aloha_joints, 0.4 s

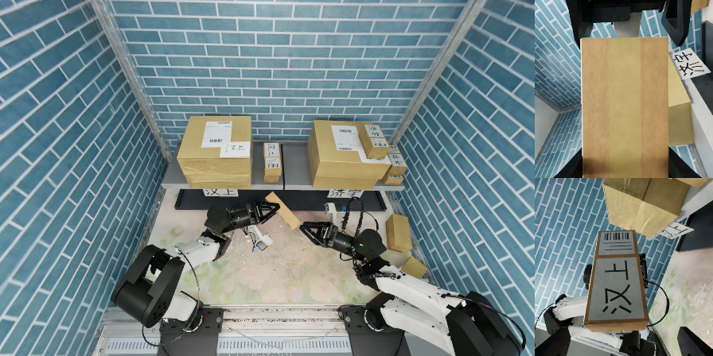R joints 30 60 15 52 -37 72, 222 -62 250, 39 92 10, 37 -6 -93, 87. L joints -26 83 31 65 49 102, 275 29 275, 24 -96 16, 40 -5 -91, 56. Camera -103 70 881, 64 -2 -77, -1 -100 2
[-0.448, 1.445, 0.547, 1.136, 0.852, 1.787, 0.59, 0.520, 1.043, 0.266, 0.911, -0.646, 1.261, 0.93]

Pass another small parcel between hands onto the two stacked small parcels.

[-0.448, 1.445, 0.547, 1.136, 0.852, 1.786, 0.17, 0.651, 1.244, 0.388, 1.008, -0.517, 1.234, 0.94]
